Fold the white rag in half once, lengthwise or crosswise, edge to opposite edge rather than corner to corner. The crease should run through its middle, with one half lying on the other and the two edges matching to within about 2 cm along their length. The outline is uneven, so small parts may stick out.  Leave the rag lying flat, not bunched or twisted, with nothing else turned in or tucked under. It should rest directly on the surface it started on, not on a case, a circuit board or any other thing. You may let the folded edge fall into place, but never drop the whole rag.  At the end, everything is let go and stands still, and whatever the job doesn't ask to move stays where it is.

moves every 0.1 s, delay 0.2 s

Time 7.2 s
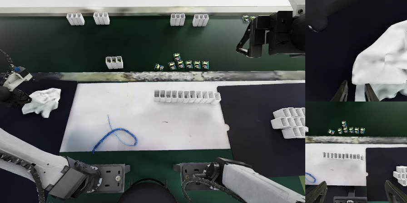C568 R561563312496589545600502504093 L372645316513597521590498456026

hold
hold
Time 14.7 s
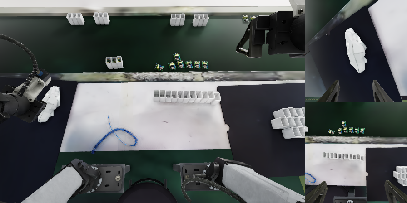C568 R561563312496589545600502504093 L405615300476589539582540459053

L499498502
L499498502
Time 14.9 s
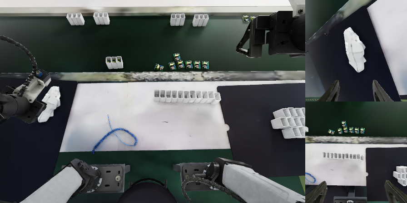C568 R561563312496589545600502504093 L405616300476589539582540460053

L499498502
L499498502
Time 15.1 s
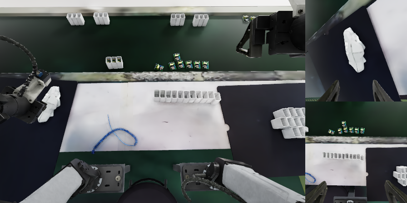C568 R561563312496589545600502504093 L405616300477589539582539459053

L499498502
L499498501
L498498501
L498498501
L499498501
hold
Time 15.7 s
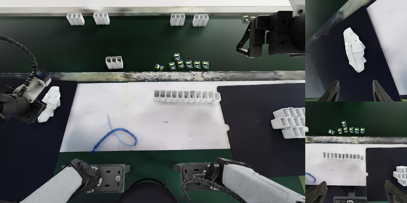C568 R561563312496589545600502504093 L405616300476589539582540459053

hold
hold
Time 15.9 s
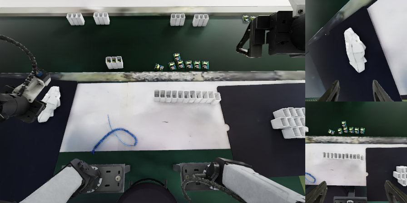C568 R561563312496589545600502504093 L405615300476589539582540459053

hold
hold
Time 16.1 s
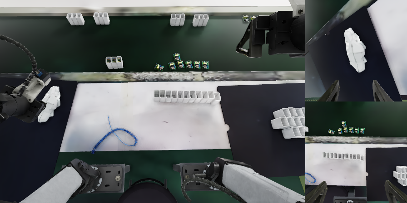C568 R561563312496589545600502504093 L405615300476589539582540459053

hold
hold
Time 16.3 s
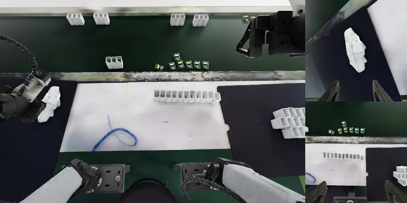C568 R561563312496589545600502504093 L405615300476589539582540459053

hold
hold
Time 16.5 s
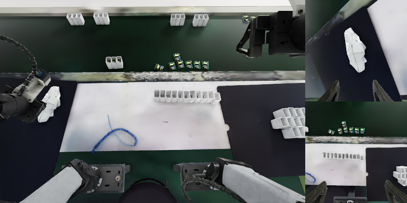C568 R561563312496589545600502504093 L405615300476589539582540459053

done
